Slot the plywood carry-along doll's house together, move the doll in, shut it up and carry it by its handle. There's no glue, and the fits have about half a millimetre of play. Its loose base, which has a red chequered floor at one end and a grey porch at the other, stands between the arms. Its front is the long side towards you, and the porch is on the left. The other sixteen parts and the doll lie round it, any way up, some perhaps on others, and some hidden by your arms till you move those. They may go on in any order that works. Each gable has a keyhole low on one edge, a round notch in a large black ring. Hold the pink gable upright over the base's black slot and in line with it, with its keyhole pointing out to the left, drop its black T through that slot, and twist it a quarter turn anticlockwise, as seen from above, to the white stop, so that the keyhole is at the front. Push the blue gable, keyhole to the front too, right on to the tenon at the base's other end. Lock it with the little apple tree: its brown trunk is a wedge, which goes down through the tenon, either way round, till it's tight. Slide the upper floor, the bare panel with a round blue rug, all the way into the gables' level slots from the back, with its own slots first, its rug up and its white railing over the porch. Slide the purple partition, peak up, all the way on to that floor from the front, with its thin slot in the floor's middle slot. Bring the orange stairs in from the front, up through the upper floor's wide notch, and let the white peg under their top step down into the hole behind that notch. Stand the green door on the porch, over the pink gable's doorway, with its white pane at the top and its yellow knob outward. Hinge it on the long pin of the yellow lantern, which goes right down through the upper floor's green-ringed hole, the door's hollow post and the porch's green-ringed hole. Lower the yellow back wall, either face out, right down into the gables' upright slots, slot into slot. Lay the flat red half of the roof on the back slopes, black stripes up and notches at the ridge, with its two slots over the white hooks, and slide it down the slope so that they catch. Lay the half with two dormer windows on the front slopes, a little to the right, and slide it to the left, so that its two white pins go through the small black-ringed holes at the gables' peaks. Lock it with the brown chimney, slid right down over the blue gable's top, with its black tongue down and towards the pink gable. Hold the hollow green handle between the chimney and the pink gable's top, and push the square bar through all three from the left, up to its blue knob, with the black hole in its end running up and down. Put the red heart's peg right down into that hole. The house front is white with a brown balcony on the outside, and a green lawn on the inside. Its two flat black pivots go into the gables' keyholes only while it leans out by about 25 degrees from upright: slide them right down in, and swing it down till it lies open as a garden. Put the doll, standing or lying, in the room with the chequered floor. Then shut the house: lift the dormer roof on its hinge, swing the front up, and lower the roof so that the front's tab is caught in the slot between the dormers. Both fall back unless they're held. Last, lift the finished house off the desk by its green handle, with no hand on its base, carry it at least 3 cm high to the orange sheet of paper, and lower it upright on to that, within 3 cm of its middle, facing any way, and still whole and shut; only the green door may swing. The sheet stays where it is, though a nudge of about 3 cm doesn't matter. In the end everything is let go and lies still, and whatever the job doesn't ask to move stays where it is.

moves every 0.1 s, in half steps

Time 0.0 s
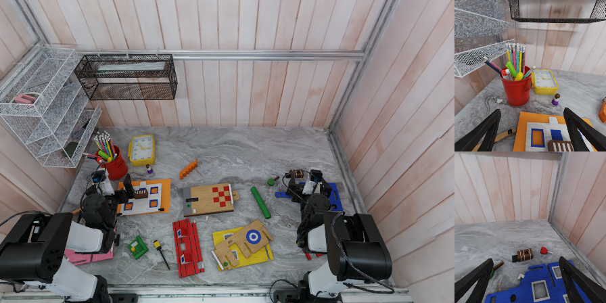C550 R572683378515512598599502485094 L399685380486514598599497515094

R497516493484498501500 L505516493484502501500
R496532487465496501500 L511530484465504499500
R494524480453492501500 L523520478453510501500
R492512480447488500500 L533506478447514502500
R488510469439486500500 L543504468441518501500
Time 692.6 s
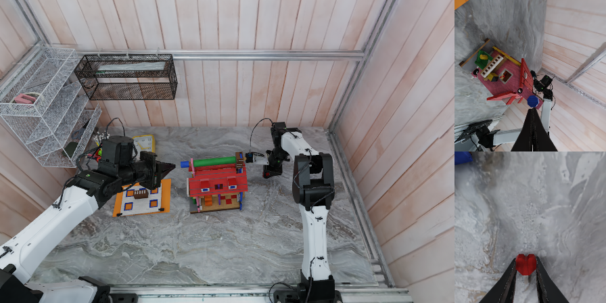C550 R541715402476597502512501599027 L459655370561554558511422561003

R498500500500498500518
R498500500500498500518
R498500500500498500514
hold
hold
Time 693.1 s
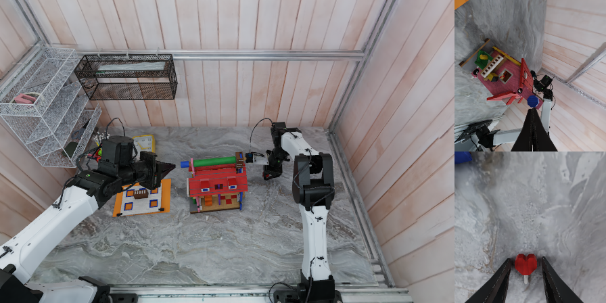C550 R541715402476597502512501599044 L459655370561554558511422561003

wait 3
R501484494498500502500 L496496499505504503500
R504470491 L494492501509506506500
R504466489 L494490499511506506500
R505456497 L496498507513508509500
R505450505 L500504512513508509500
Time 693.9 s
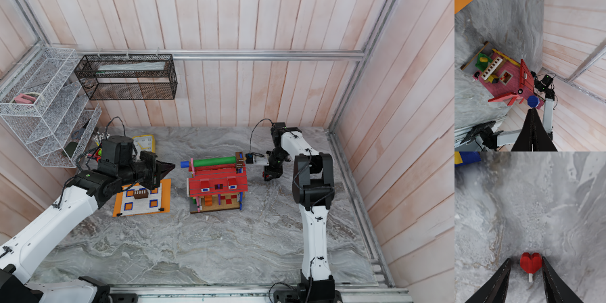C550 R541714401477597499512504599044 L459655370561554558515420558003

R506446511506500501500 L501508516513508509500
R506456509506500501500 L503510517511506506500
R506468501 L505514515507504505500
R506470501 L506516511
R507470504 L509520508500502502500
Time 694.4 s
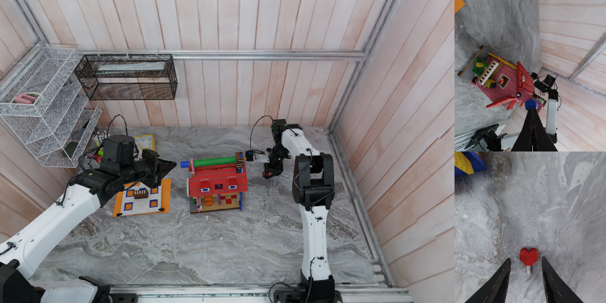C550 R541711401477597499511504599044 L460655372562552559519418554003

R507470505506502501500 L511524506
R507470507506502501500 L509522506
R503472507506502501500 L507518504
R501472506506500501500 L504514503
R501476504 L504512503
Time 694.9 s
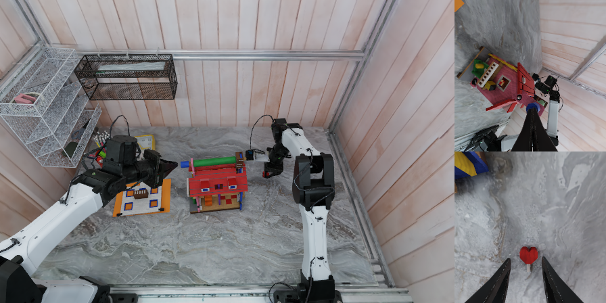C550 R541710401477597499511503599044 L461657373562553559519418554003

R501480504 L504512501
R499486504 L502512500
R500494502 L502506500
hold
hold
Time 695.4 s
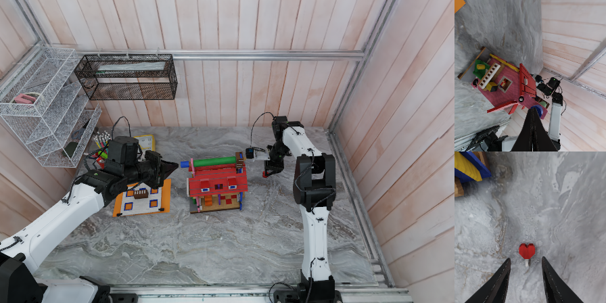C550 R541707402476597502511501599044 L461659373562553558519418554003

R500504500
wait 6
L506498501
L512498502500498500500
L513498505
L513494507
L511490508
L511488506
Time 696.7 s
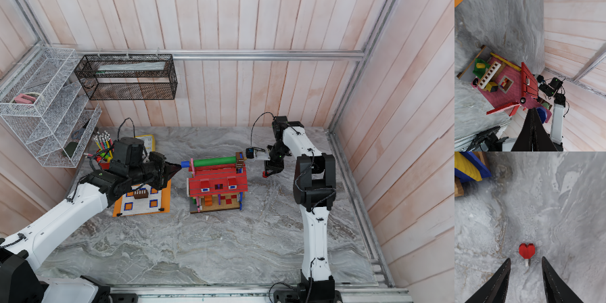C550 R541707402476597502511501599044 L463660373561555557520419555003

L513484505
L511484506
L507482505
L505482507
L503482507
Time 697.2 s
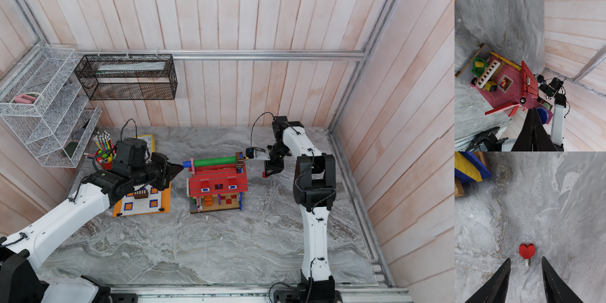C550 R541707402476597502511501599044 L465661372560555558520419556003

L503482507
L503482507
L503482505
L503486505
L502492502
L500496500
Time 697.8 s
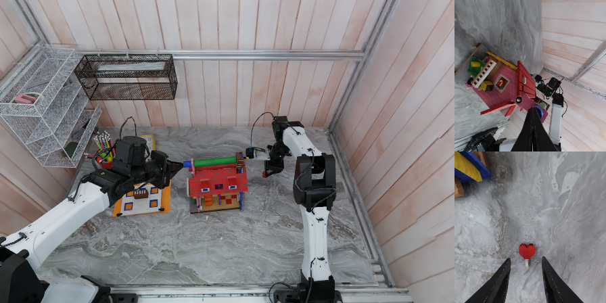C550 R541707402476597502511501599044 L465659373561554559519419555003

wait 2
R504490499498512500500 L485498493500502502500
R506476499496524497500 L470496486498504502500
R506472501497538495500 L462486478
R503470505497550493500 L459474471500502500500
R503474505500558492500 L471476472
R503472507502562492500 L486484477
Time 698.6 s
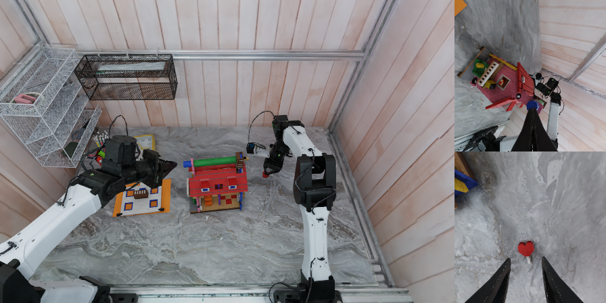C550 R542706402478597503534505594044 L460655372560552560518418554003

R502472509505562493500 L491498482
R498476508505562493500 L493506486
R496482507507562493500 L493504486
R497484505507562493500 L492502488
R499484506507562493500 L494502489
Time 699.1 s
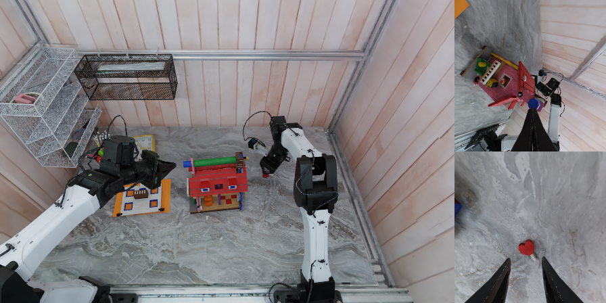C550 R542706402482598508562505578044 L460656371561553559519418555003

R500480508507564493500 L496500491
R500478510509564494500 L499500494
R501478506509564496500
R501478504509564496500 L500504500
R501476506509564496500 L500504500
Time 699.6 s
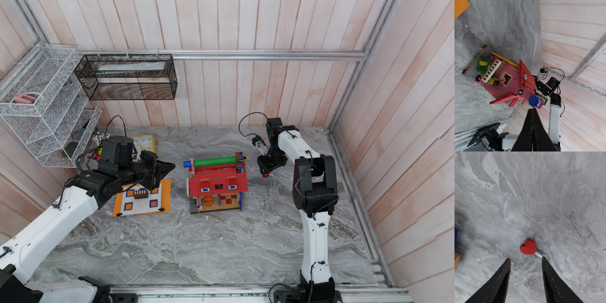C550 R541706401488599511586504552044 L459655370561553558520418554003

R501476506509564496500 L500504500
R501476504509564496500 L500504500
R504474503507564495500
R503472505509564496500 L500504500
R503472505509564494500
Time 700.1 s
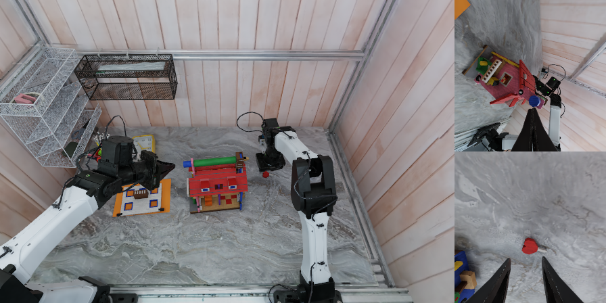C550 R540706400494599514599504514044 L459655370561553558520418554003

R504468503509564494500
R504466503509564494500
R505464503509564494500
R505462505509564494500
R505460505510564492500
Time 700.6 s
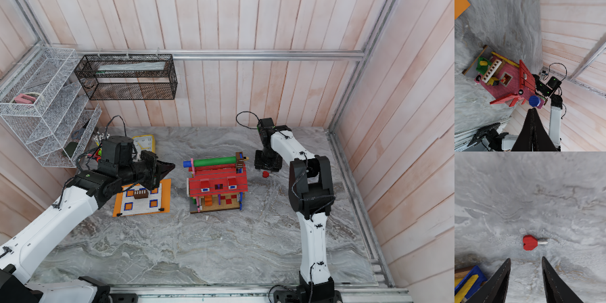C550 R540705399500599514598503482044 L459655370561553558520418554003

R505462503508564491500
R506468499508564491500
R509474498506564489500
R509482494504564489500
R509482496505564487500
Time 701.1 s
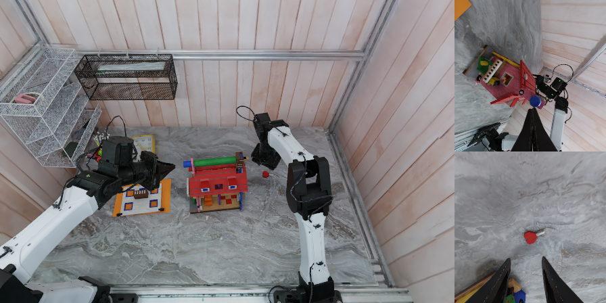C550 R539699400506599516586503449044 L459656370561554558520419555003

R509490498505564487500
R511500496503564486500
R511506496505562485500
R511512498505554485500
R510514502507546485500
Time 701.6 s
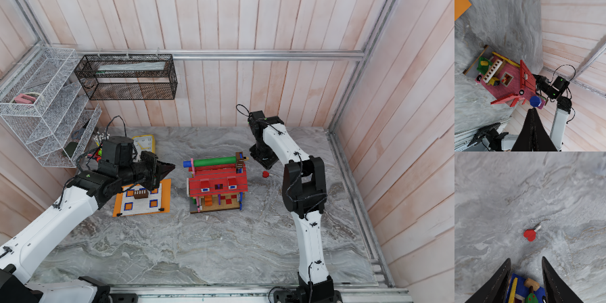C550 R538697400513598515563503422044 L459656370561554558520419555003

R511520504507532487500
R512522502505522487500
R512524500503514486500
R512528500501508486500
R512528500500506488500
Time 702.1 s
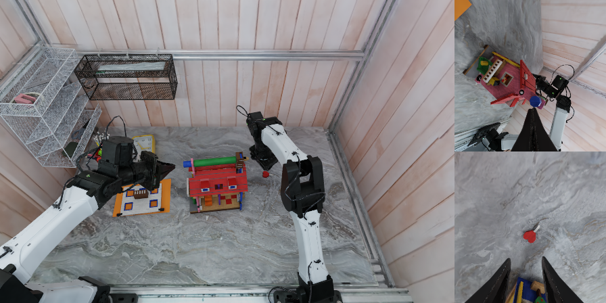C550 R538698400516598514552504415044 L459656370561554558520419555003

R511526498500504488500
R510520500500502488500
R510518500500502488500
R510514500500502488500
R510514500500502488500
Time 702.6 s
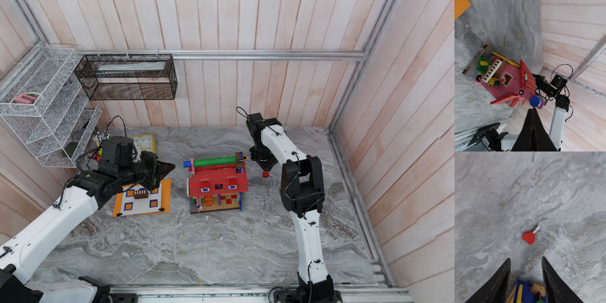C550 R538699400517597514551503414044 L459655370561554558520419555003

R508514500500502488500
R506512499500502492500
R504506501
hold
hold
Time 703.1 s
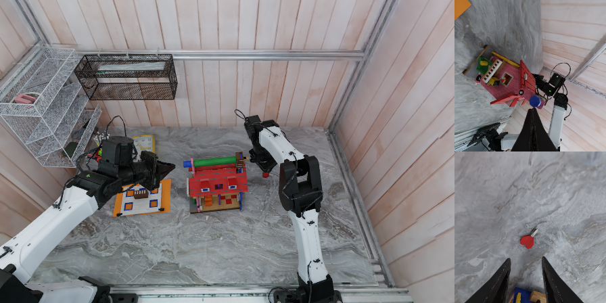C550 R539701400522597514551501414044 L459655370561554558519418555003

hold
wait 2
R500514508504500501500
R501530516507500504500
R505544515
R508546512504500501500
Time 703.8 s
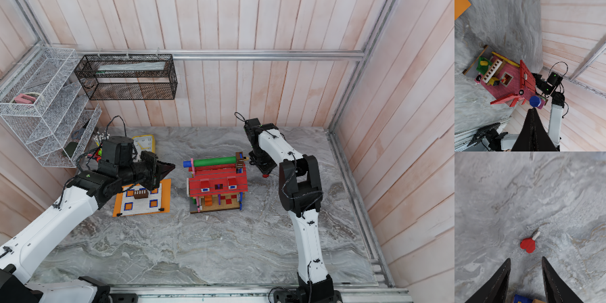C550 R539705400522596515551502414044 L459655370561554558519418555003

R506540511
R504530511
R507526505
R507522504500500500500
R510522502
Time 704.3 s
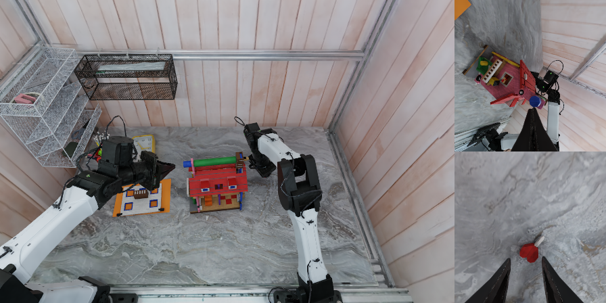C550 R539711401522596516551503414044 L459655370561554558519418555003

R510516502
R510518500498500500500
R511520498
R511520496496498499500
R509516496
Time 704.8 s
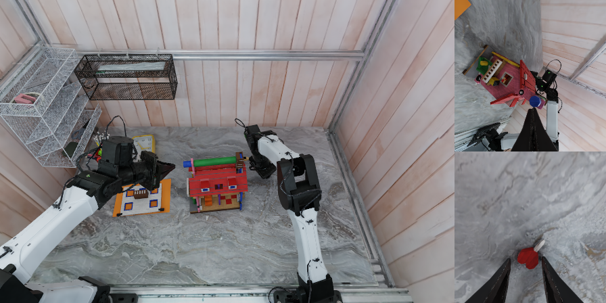C550 R539714401522596515551502414044 L459655370561554558519418555003

R509512498
R506508499
R506506499
R506506499
R506506499
R506506499
R504504499
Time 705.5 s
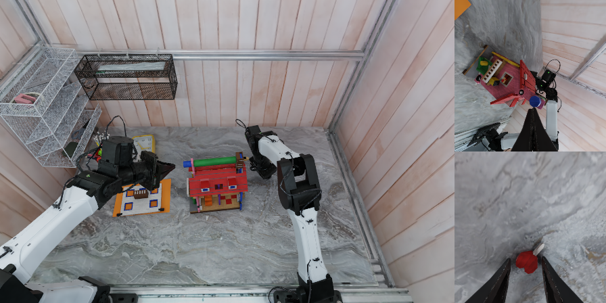C550 R540714401522596514551501414044 L459655370561554558519418555003

hold
hold
hold
hold
R498500498500502502471
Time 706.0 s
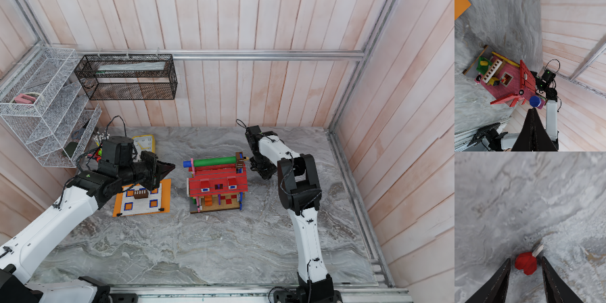C550 R540715401522596514551501414038 L459655370561554558519418555003

R498500500500500502471
R498500498500500502484
R498500498500500502490
R498500498500500502490
R498500498500500502490
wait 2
R498482489493500503490
R496462479489500504490
R487428475487498516490
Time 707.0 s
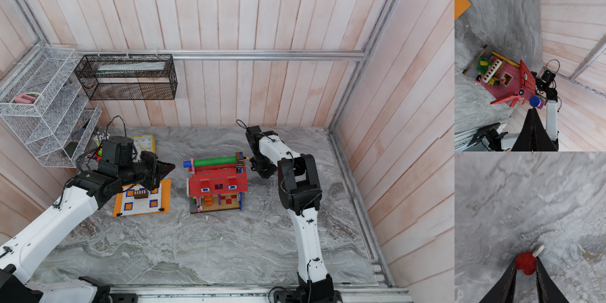C550 R540714399521597511551499414027 L459655370561554558519418555003

R476392477488498528490
R468368486496496542490
R464356485500496551490
R462352478503496556490
R458352477505494558490
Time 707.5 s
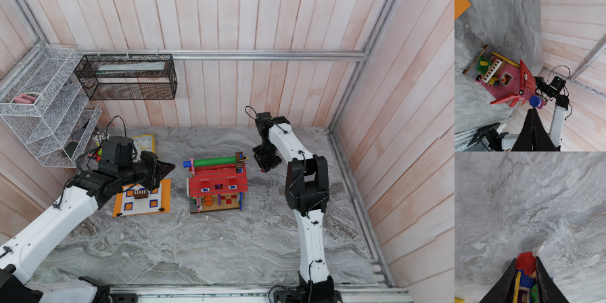C550 R536697397495600505550507414027 L459655370561554558519418555003

R454358473507492558490
R453362470506490560490
R454364466507490558490
R454362466509490559490
R454364464511490559490
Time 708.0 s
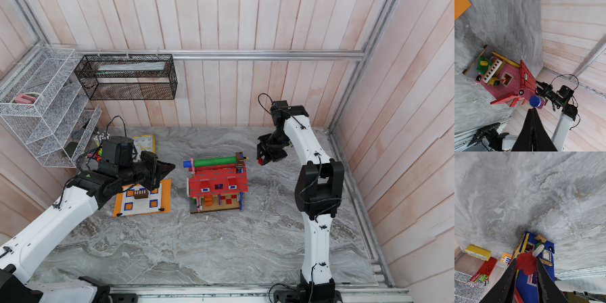C550 R531680392463593504546523414027 L459655370561554558519418555003

R454364462511488559490
R457366461512488562490
R459368461512488562490
R459372459514488562490
R459376459512488562490
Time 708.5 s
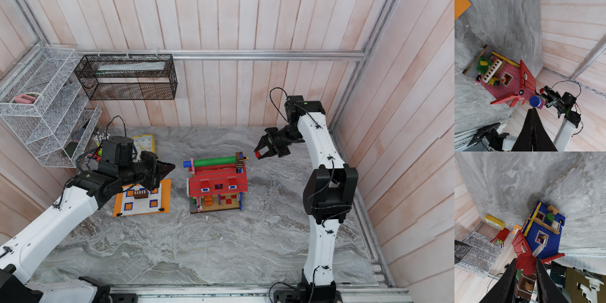C550 R526665388437577504540537416027 L459655370561554558519418555003

R461382458512490562490
R465388460512490562490
R471392464512492562490
R474390468514494562490
R475394471516496562490
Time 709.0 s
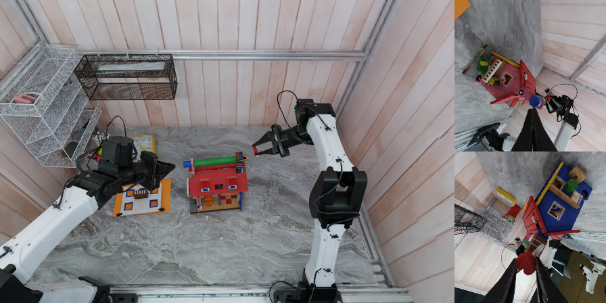C550 R523653383415552503527549417027 L459655370561554558519418555003

R479394473517498560490
R480404480520498555490
R482414486521500547490
R482432486520498534490
R483444484518498524490
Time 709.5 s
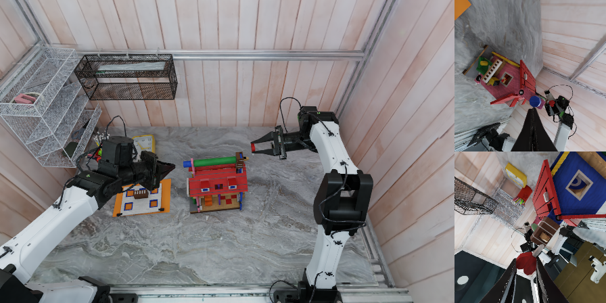C550 R520647380404528505512555417027 L459655370561554558519418555003

R483450484515498517490
R483458480512498513490
R483458482510498512490
R485458485512498511490
R484456487512496511490
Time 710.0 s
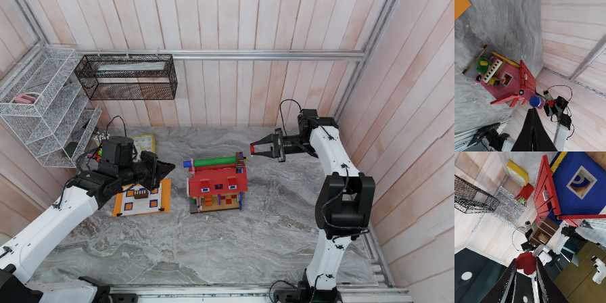C550 R519647379403525506509555417027 L459655370561554558519418555003

R486452487513496509490
R488452487513496509490
R488452487513496509490
R488452487513496509490
R490456490511498508490
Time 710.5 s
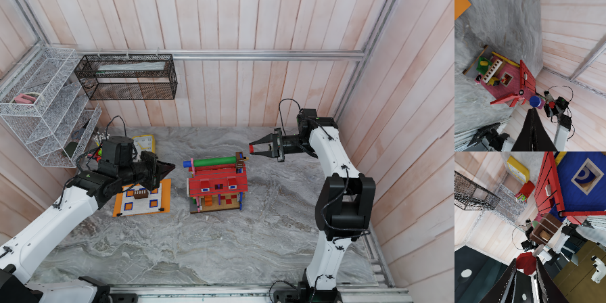C550 R518646378403523506509557418027 L459655370561554558519418555003

R493464493509498506490
R498478498505500503490
R500494502
R500504502
R502506502
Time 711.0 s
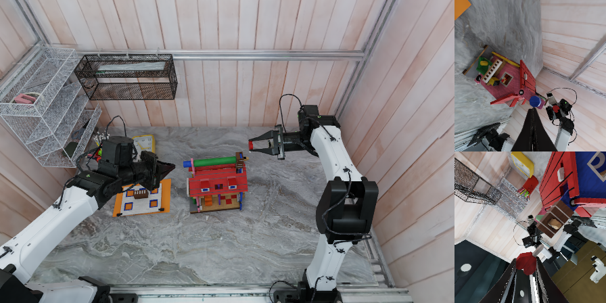C550 R518641377402520506507560420027 L459655370561554558519418555003

R500506500
R500506500
R500506500
R500506500
R500506500
R500506500
R500506500
R500506500
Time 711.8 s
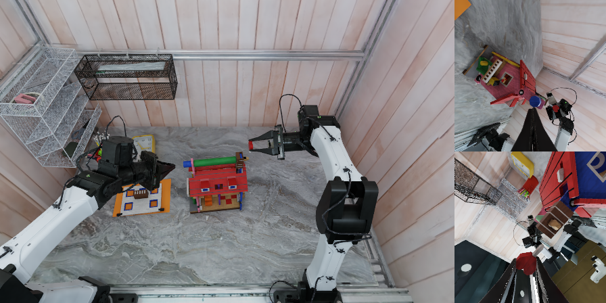C550 R518641377402520506507560420027 L459655370561554558519418555003

R500504500
hold
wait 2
R493508505502502498490
R488512510507502497490
R486512511509502498490
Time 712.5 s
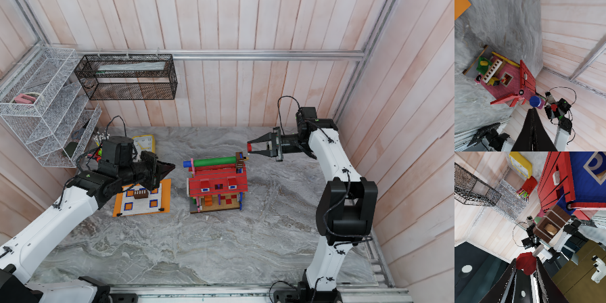C550 R517643377402520506507559419027 L459655370561554558519418555003

R490506510509502498490
R493504505509504498490
R496506501505502497490
R494508499
R496508501
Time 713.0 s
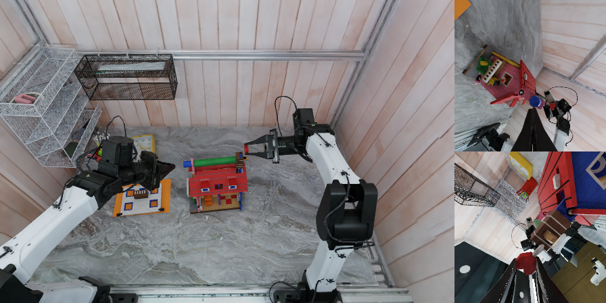C550 R514646377402520506507560420027 L459655370561554558519419555003

R498510500502502498490
R500504500
hold
R502494502
R502494502
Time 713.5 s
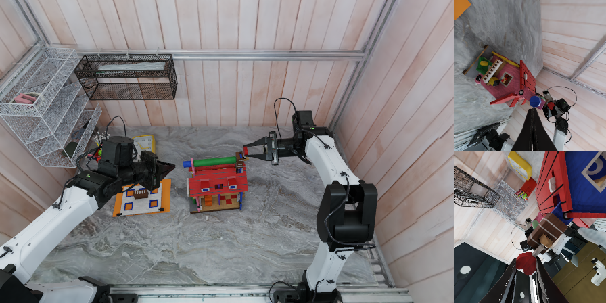C550 R514647377402520507507559420027 L459655370561554558519419555003

R502496502
hold
hold
hold
hold
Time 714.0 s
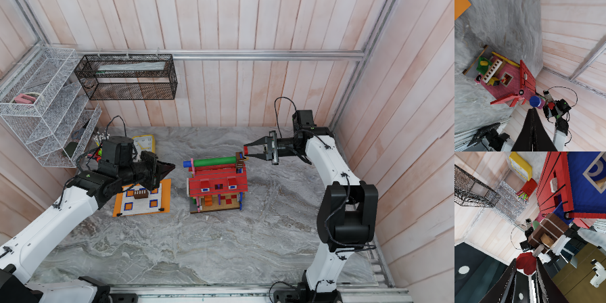C550 R514647377402521507507560421027 L459655370561554558519419555003

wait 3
R500500502
R500504502
R502508502
R502512502
R500518500
R500522498
